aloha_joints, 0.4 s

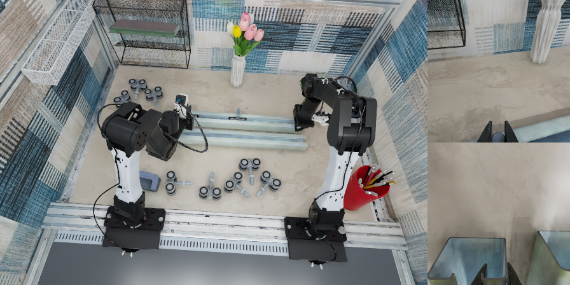R joints 2 123 92 -59 0 92, 405 -291 30, -1 0 -100, -100 1 1, 17. L joints -20 112 30 72 -4 0, 431 165 91, 95 -26 -19, -26 -97 0, 11. Camera -191 41 877, 51 1 -86, 6 -100 2
[-0.341, 1.961, 0.529, 1.262, -0.077, -0.005, 0.12, 0.027, 2.139, 1.610, -1.033, -0.005, 1.612, 0.19]

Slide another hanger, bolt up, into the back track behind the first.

[-0.494, 1.990, 0.611, 1.206, -0.229, -0.044, 0.00, 0.026, 2.150, 1.606, -1.023, -0.009, 1.609, 0.07]
